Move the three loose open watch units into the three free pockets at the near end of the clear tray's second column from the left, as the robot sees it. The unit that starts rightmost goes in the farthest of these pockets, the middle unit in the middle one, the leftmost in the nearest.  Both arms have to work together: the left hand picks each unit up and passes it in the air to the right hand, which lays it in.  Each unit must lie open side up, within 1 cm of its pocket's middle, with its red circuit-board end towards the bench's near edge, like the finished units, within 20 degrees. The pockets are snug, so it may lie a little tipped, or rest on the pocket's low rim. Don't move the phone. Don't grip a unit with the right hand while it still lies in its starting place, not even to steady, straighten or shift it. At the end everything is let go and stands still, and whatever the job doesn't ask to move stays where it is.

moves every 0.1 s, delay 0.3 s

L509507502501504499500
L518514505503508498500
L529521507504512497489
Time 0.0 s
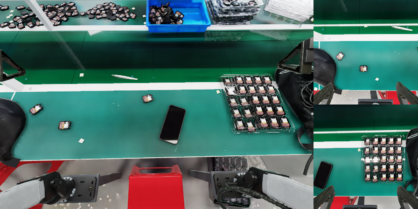C565 R587565307497588547600502502093 L409566303498590543600501502093

L535519509507515496489
L538517512510517495494
L539516514511518494493
L539517515511518494493
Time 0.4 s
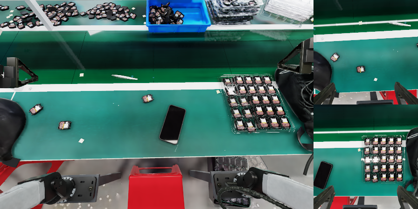C565 R587565307497588547600502502093 L414573304502591542600500495086

L540516516512518494500
L541516516512518494493
L541515515512518494493
L541514516512518493500
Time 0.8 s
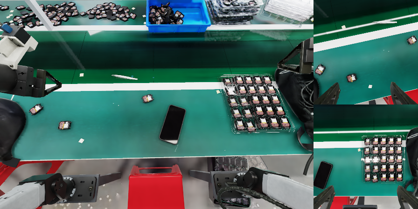C565 R587565307497588547600502502093 L425582306514589544597496478076

L540514516512518493493
L541514516512519493493
L542514516512519493500
L542516516511519493500
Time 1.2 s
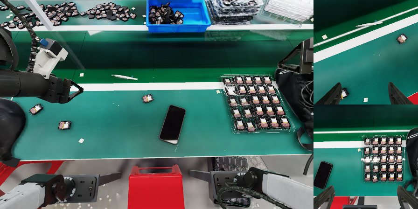C565 R587565307497588547600502502093 L437591309525585546592494461068

L543518516511519493500
L542518516511519492500
L543517515511519492500
L543516515511520492500
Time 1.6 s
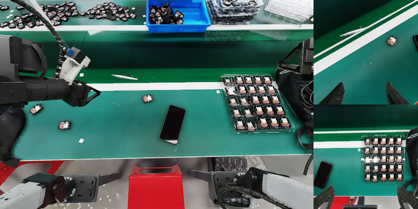C565 R587565307497588547600502502093 L449599312537580546584493446064

L544516515511520492500
L544516515511520492500
L544516513511520492500
L544516512511520492500
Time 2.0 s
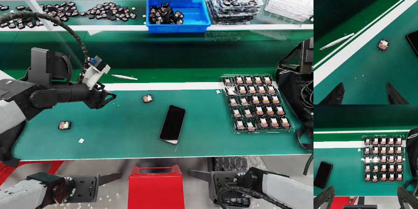C565 R587565307497588547600502502093 L460609315549576543573492432064

L544516512511520491500
L542515511511520491500
L539513510510518492500
L532506508509516493500
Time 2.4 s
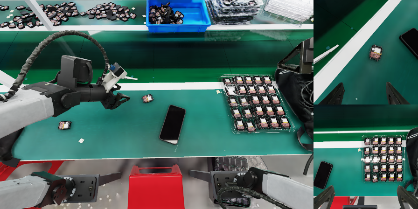C565 R587565307497588547600502502093 L472618318559571538559493420064

L528502507509513493500
L524499508508511493500
L522498509508510494500
L520498508506509494500
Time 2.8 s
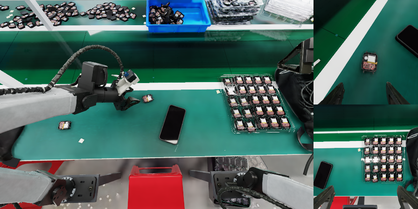C565 R587565307497588547600502502093 L482627320568567531546495411064

L518496507506508495500
L516495505505508495500
L515495504504507495500
L513497503504506496500
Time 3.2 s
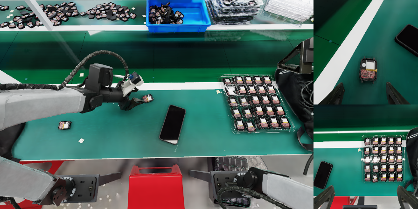C565 R587565307497588547600502502093 L485629321571565529541497409064

L512499503503505496500
L510498502503505496500
L509498502502505497500
L508496501502504497500
